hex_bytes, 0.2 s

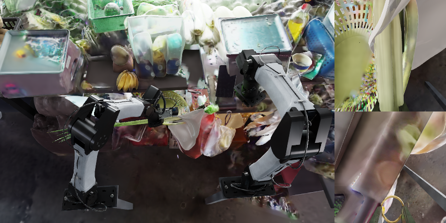R 321 699 408, 24 97 3, 50 -10 -86, 25. L -34 880 417, 36 92 15, 13 12 -99, 17. Camera 751, -1 88 47, 100 1 0

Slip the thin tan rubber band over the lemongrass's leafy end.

6D772B6949099305DFC667F38D26807D77A5524FFF
